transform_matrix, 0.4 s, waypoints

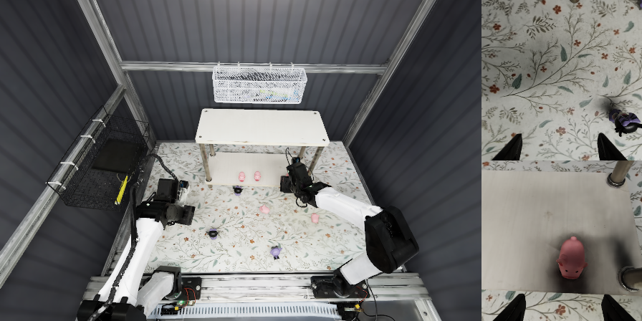R 395 -167 115, 71 -1 -71, -1 -100 0, 68. L 231 278 142, 41 -9 -91, -20 -98 0, 66. Camera -118 70 885, 64 -1 -77, -1 -100 1
right matrix: 0.709 -0.012 0.705 0.395 -0.011 -1.000 -0.007 -0.167 0.705 -0.003 -0.709 0.115; gripper: 0.068
left matrix: 0.890 -0.205 0.408 0.231 -0.185 -0.979 -0.087 0.278 0.417 0.002 -0.909 0.142; gripper: 0.066

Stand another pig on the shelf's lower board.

right matrix: 0.900 0.223 0.375 0.318 0.243 -0.970 -0.007 -0.216 0.362 0.098 -0.927 0.086
left matrix: 0.890 -0.205 0.409 0.231 -0.185 -0.979 -0.087 0.278 0.418 0.002 -0.909 0.142
